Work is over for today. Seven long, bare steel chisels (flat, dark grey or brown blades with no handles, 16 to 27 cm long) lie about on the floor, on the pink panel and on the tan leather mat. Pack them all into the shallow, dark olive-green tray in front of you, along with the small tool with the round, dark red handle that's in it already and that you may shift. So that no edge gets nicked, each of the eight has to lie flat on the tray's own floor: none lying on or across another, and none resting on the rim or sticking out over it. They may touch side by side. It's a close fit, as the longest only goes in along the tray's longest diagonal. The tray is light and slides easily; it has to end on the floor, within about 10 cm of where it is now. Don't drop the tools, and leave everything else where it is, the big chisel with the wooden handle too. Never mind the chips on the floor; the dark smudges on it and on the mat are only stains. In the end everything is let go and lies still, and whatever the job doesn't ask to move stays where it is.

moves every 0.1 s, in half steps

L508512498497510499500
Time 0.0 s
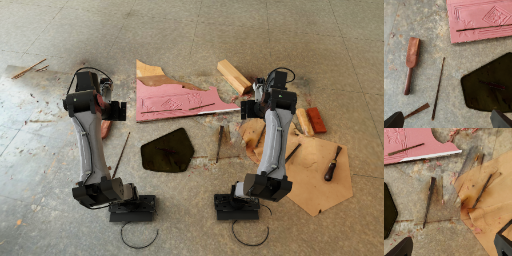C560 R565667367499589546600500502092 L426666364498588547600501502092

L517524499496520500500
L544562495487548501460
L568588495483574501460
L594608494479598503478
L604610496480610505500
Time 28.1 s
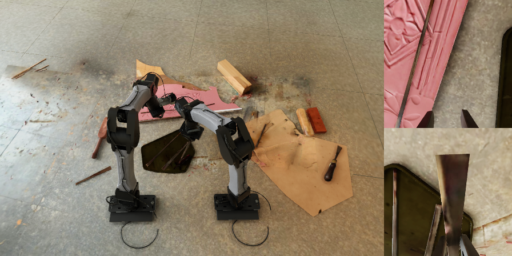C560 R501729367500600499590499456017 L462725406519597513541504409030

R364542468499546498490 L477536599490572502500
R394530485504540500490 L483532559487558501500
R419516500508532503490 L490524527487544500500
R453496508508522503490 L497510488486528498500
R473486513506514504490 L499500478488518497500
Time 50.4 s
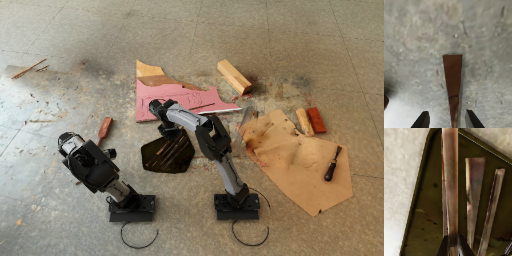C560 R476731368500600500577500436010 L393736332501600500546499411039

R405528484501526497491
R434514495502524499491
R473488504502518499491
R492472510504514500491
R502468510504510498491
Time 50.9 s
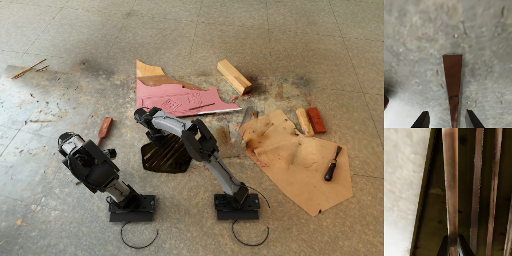C560 R463738365500600499572500430010 L393736332501600500546499411039

R509470509501510497491
R509470509501508497491
R509472509501506497491
R510480507
R510488502
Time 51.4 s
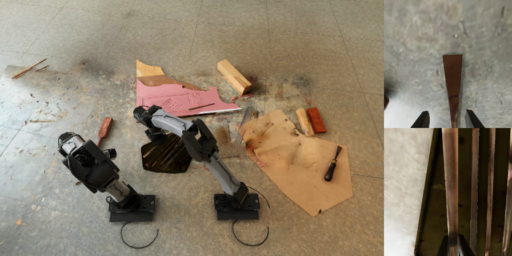C560 R463736366500600499570499429010 L393736332501600500546499411039

R510492502
R505494506
R503494507
R502496508
R501498506
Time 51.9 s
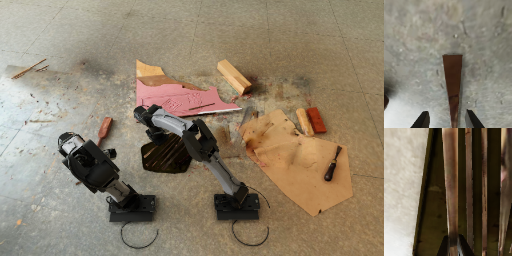C560 R464735366501600499570498428010 L393736332501600500546499411039

R500498504
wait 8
R498508501503504501491 L499504494500498500500
R498516501503506501491 L499506489500496500500
R498528501501508502491 L499516483500494500500
R499540498501508502491 L501524482500494500500
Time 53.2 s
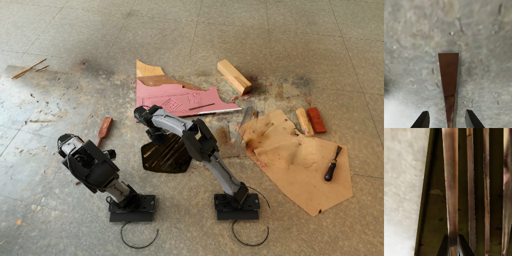C560 R464736366501600500568499427010 L393736331501600499548498412039

R499538498501506502491 L499532489
R499534498 L494536501
R496524500 L492534506
R497518499 L490530507504498505500
R499516498 L488518508505498506500
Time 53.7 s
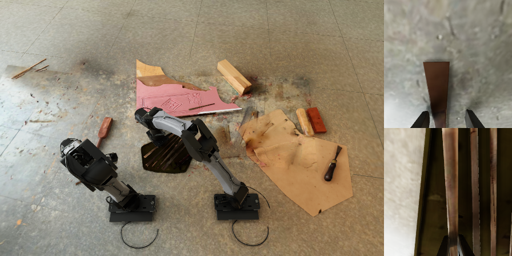C560 R464739366500600501567500426010 L394742328503600498549496413039

R502516495 L490510507504500505500
R502516495 L492506506
R502516495 L494506505
R502512495 L494506505
R501510497 L494506505
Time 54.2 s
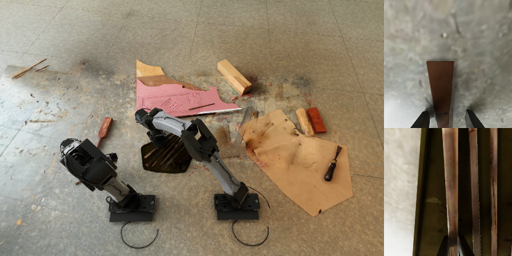C560 R464741366500600501567500425010 L393743329502600499549498413039

R501506497 L495504503
L495504503
L495504503
L495504503
L496504502
L496504502
L496504502
L496504502
L496504502
L496504502
L496504502
R499502498499500498514 L496504502501500502461
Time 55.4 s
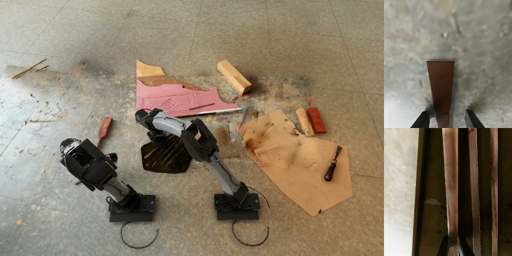C560 R464741366500600501566500425011 L393743329501600499549498413029

R499502498499500498506 L496504502501500502461
L500504500500500500482
L501504502500500500485
L501504502500500500485
L503504501500500500485
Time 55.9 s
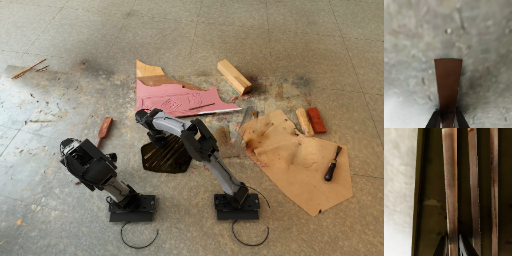C560 R464741366501600500566500425016 L392743329501600499550499413017

L503504501
L502504499
L502504499
R502474499 L502490499
R502452499 L502476499
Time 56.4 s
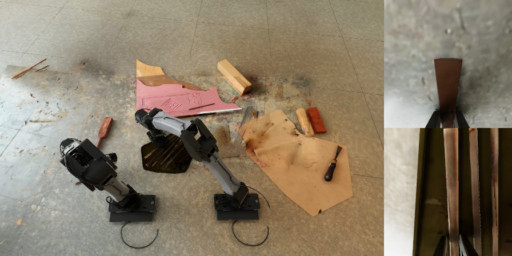C560 R464740366501600500566500425016 L392743329501600499550499413017

R510414498 L503440501
R522386494500498500500 L504406505
R566366485501490497525 L520380524500496500490
R604346478505482496525 L537372542501494502490
R650348477509474496513 L588404563498490496490
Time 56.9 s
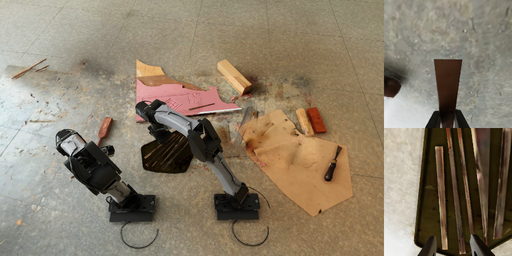C560 R471723365502600500568499427040 L393730335498600501550502413017

R676370476511468495500 L625434575495486494490
R688422473510464493500 L660458574495480494490
R682462475511460491500 L673462574498472496490
R675484479513456494500 L687464557500466500490
R662486489519454498500 L694464538502462499490
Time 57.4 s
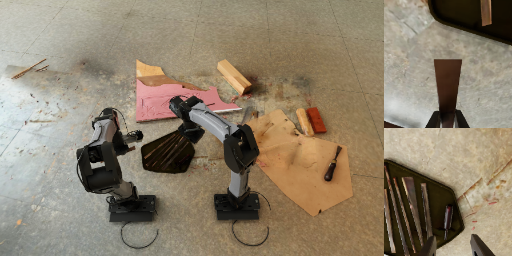C560 R509712358509600500578493438040 L426728351500600498549498413017

R657482496523454503500 L691464509502460499490
R655482497525452502500 L682464489504458500490
R655484497525450502500 L662464469504458498490
R657488496524448500500 L645466457504458498490
R657490502525446497500 L641480481504458498490
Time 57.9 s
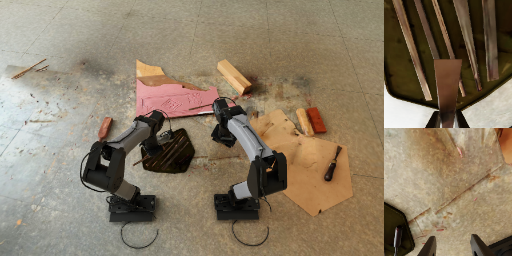C560 R540710354507599508587497451040 L459728349498600498558499418017

R657494507525444497500 L648496507504462498490
R647496503523442498500 L651518532503464497490
R636496499523440498500 L650536543505468496490
R595494500523444498500 L619526538508472494490
R559492504523450498500 L595510533509478491490
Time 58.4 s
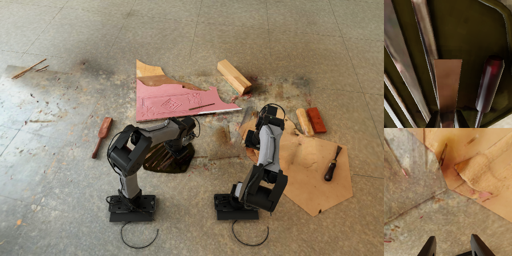C560 R574710349507599512593498464040 L484736350495600496569501427017

R519490513523458498500 L559488523509484491490
R502490519522470499500 L539478517507490492490
R496490520521478497500 L527476510506496493490
R496492520521486497500 L523476507504498494490
R498492519519490498500 L523476507504500494490
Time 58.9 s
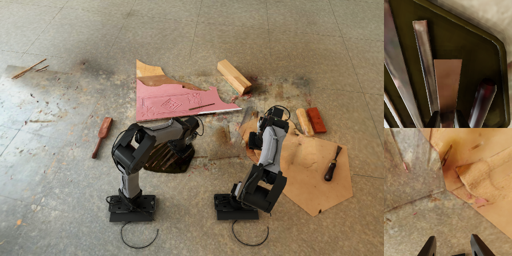C560 R576710348504599515598500479040 L489738353497600498574501433017

R498492519519492498500 L522476505504500494490
R501490517516494497500 L519480502
R501494513513498499500 L512486497
R502498508506500499500 L505490496
R502500504 L500492496
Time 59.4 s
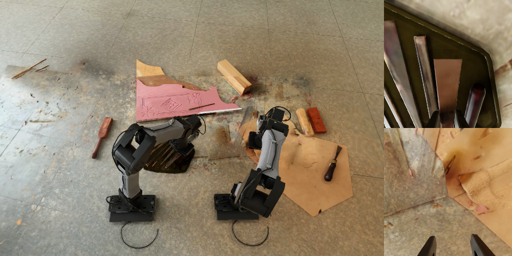C560 R576709350504597523598500482040 L492736354499600501574501432017

L499492494
L499494494
L501494497
L502494499
L501494502
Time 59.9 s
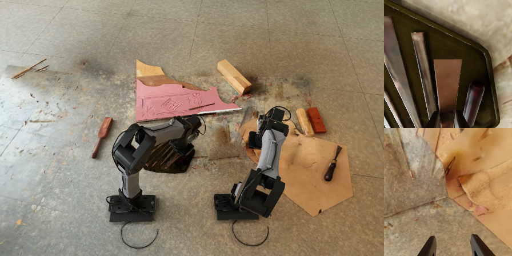C560 R576709351504597524598500482040 L491736353499600499574501433017

L501494502
L501496502
L501496502
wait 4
L502510499
L503518501
L503530501
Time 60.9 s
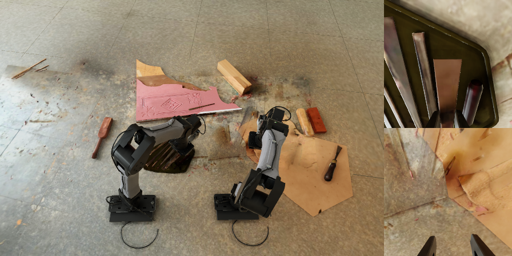C560 R576709351504597524598500482040 L492735353499600500574500433017

L504542500
L502546499
L497550495
L495546494
L494544492496500506490
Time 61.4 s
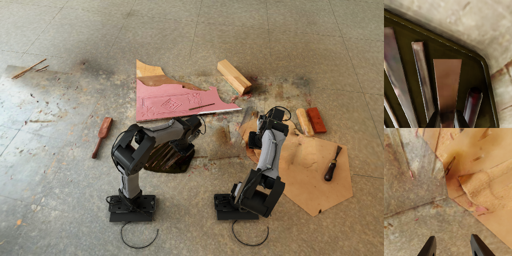C560 R576709351504597524598500482040 L493736355502600502574500432017

L494542492496500506490
L491542491494500507490
L489542490494500507490
L489542490494498507490
L490534492494498507490
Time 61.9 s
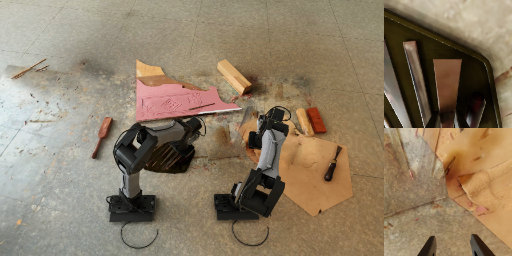C560 R576709351504597523598500482040 L493739354501600501573500432017

L495518498
L501504502
hold
hold
hold
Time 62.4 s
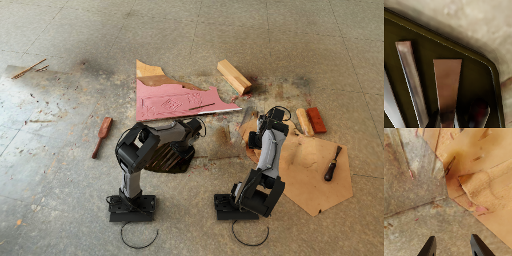C560 R576709351504597523598500482040 L492742353499600500574500433017

hold
L498500501500500500514
L497500499500500500506
hold
hold
hold
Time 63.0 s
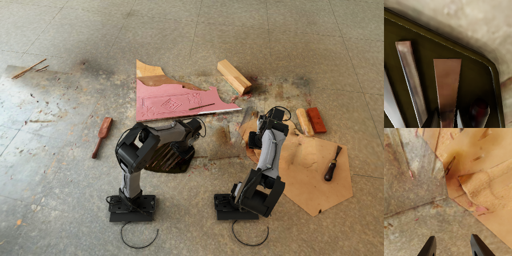C560 R576709351504597523598500482040 L492742353499600500574500433023

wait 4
L501476502
L501452502
L503414512502504499500
L508378523505506496500
L520364568514514487512
L522372596517524484512
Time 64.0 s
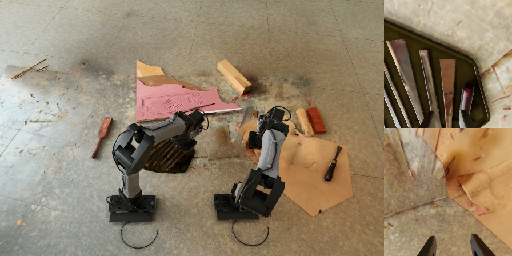C560 R576709351504597523598500482040 L496727359503600504572501430030

L520416630519532480508
L523456646519540478500
L532498650515546475500
L547510659515550471500
L557508667521552464500
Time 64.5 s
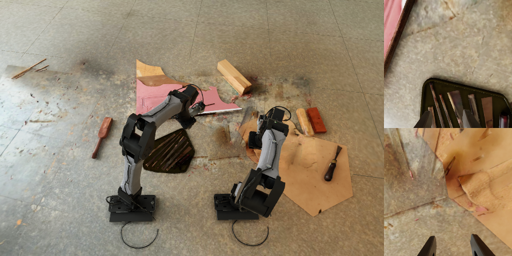C560 R576709351504597523598500482040 L500722388518598513558500419034

L566506677525554458500
L563520669524552456500
L561536661519550456500
L549534621514542463500
L539526581511536471500
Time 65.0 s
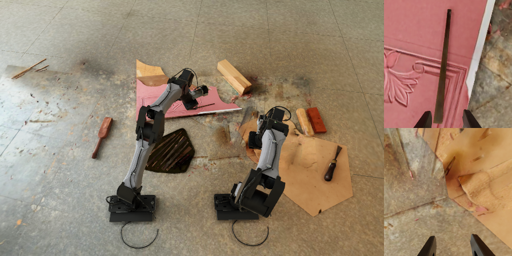C560 R576709351504597523598500482040 L509729422542589518537501407034

L523508527502526481500
L518492505500518487500
L511492495498512490500
L507496497498508492500
L506498499498508492500
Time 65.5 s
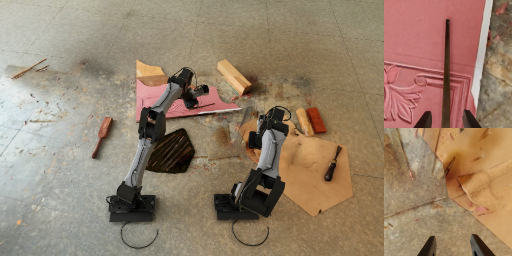C560 R576709351504597523598500482040 L511730423547587515531500405034

L504498500498506492500
L503498503499504494500
L499504503
L499504503
hold
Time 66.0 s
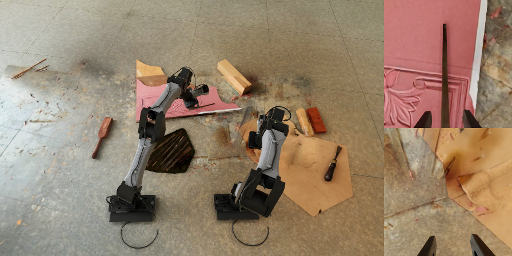C560 R576709351504597523598500482040 L512729423550586514528499404034

hold
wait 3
L501504506502500499500
L501510511504500498500
L501516513
L500520513505500497500
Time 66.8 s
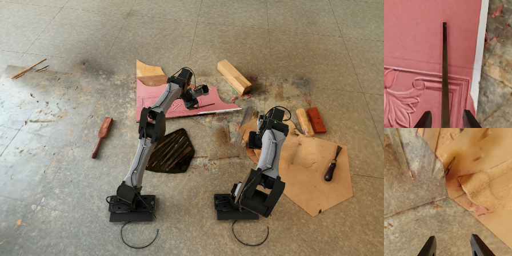C560 R576709351504597523598500482040 L512731423550586514528499404034

L498522514505500497500
L497526512
L498520510
L499520507
L501522502
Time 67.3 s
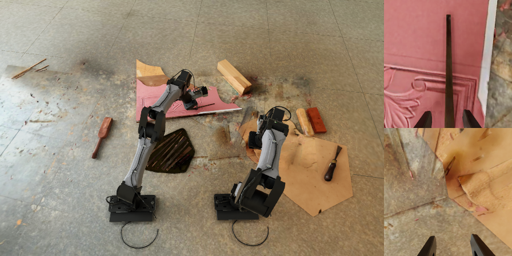C560 R576709351504597523598500482040 L511734424550585514529499404034

L501516502502500499500
L498508501
L496510495501500502500
L496510495
L495510494
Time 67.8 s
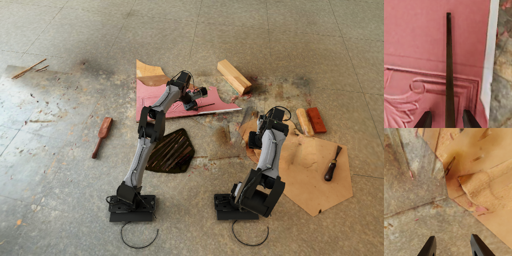C560 R576709351504597523598500482040 L511736424551585514528499404034

L495510494
L495510494
L495510494
L495510494
L495510494
L495510494
L495508494
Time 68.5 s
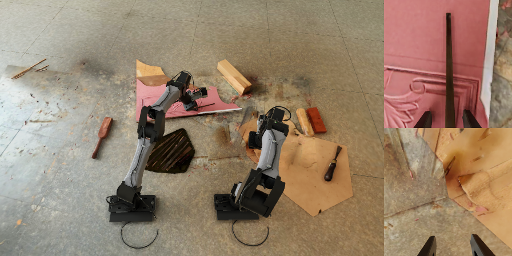C560 R576709351504597523598500482040 L511736424552584515528500404034

L495508494
L494508496
L495508498
L495506498
L495506498
L495506498
L495506498
L497506497
L497506497
L495506498
L495506498
L495506498
L497506497
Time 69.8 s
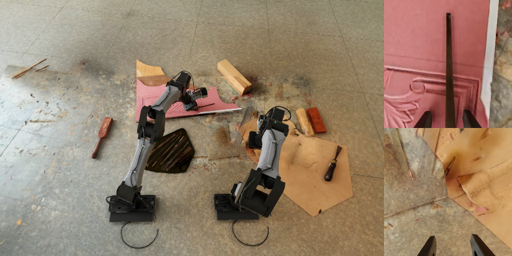C560 R576709351504597523598500482040 L511736424552584515528500404034

L497506497497500503466
L497506497497500503466
L498506492494500501486
L503506492495502498490
L503504492495502498490
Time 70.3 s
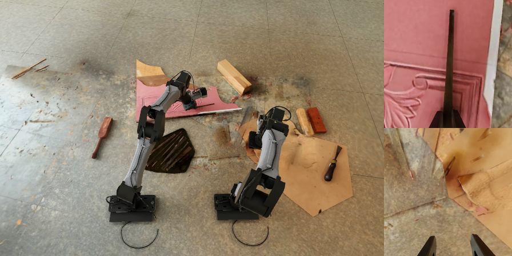C560 R576709351504597523598500482040 L510736425549585516529501404011

L504506494497502497490
L503506497
L504506498
L504488498
L504470498
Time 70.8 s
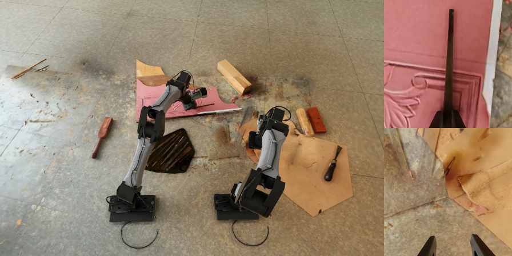C560 R576709351504597523598500482040 L510736425549586515529500404011

L501432488
L497392479
L492360477506500495490
L490332483514498491490
L473334479521494488490
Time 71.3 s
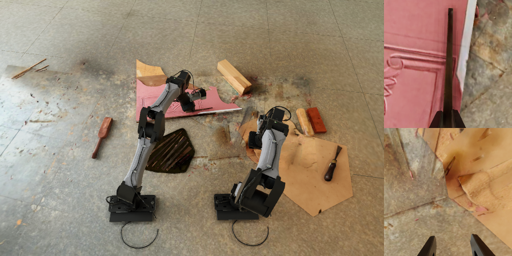C560 R576709351504597523598500482040 L506733416544590503529489405011

L455334479529488487490
L424356454533482485490
L407376450538478482490
L400398445543476483490
L402406450545476484490
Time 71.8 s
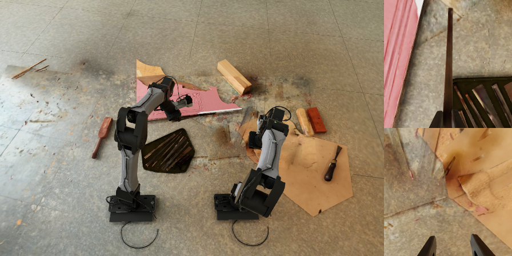C560 R576709351504597523598500482040 L486723392542591502539485409011

L405412451545476484490
L404416450543476484490
L402424444542476487490
L400430436541478488490
L410458438539484489490
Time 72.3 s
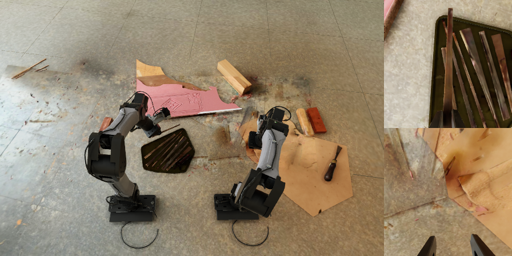C560 R576709351504597523598500482040 L462719371540590514556488418011

L419484445540488491490
L452524472535496490490
L478548499535502490490
L500536533540506491490
L508520551542506492490
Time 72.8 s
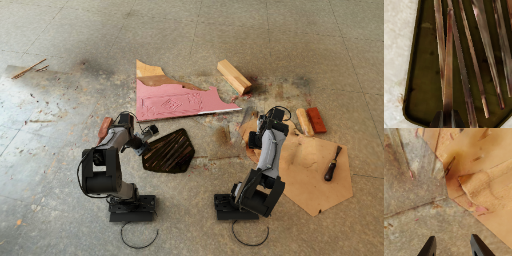C560 R576709351504597523598500482040 L452732357539591515561487422011

L511492561542504492490
L511474561540504491490
L510464555535504490490
L511464548533504489490
L511464543531504490490
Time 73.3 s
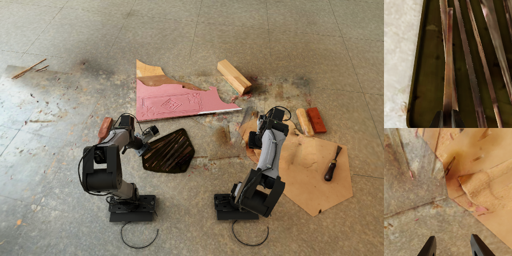C560 R576709351504597523598500482040 L452735359540589520560491420011

L511464543531502490490
L509466538528502494490
L505470531524502495490
L502476523519500498490
L500488515511500499490
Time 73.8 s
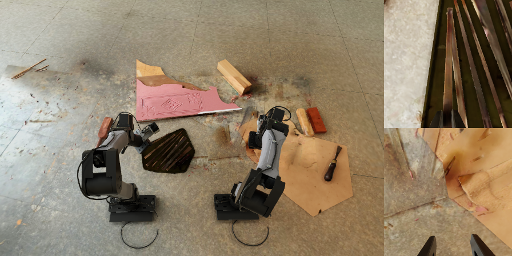C560 R576709351504597523598500482040 L453731364543585529559498419011

L499498507
hold
hold
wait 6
L495514498
L492526497
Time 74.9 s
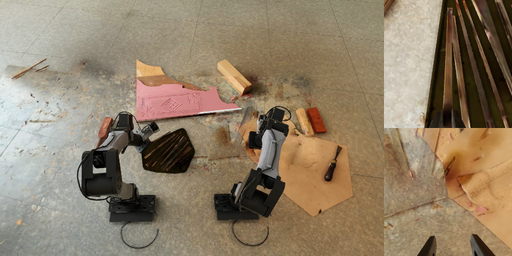C560 R576709351504597523598500482040 L453731365543584531559500419011

L490540498
L491550500498498501490
L493546503
L494540507
L496530511
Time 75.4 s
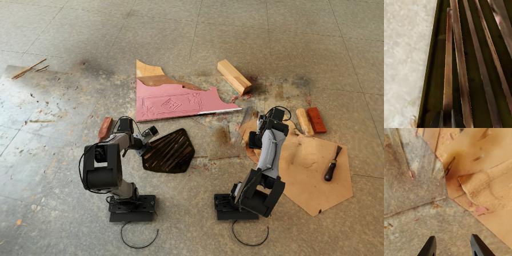C560 R576709351504597523598500482040 L452739363543585530560498420011

L498524510
L499516507
L498510505
L499508503
L499508498
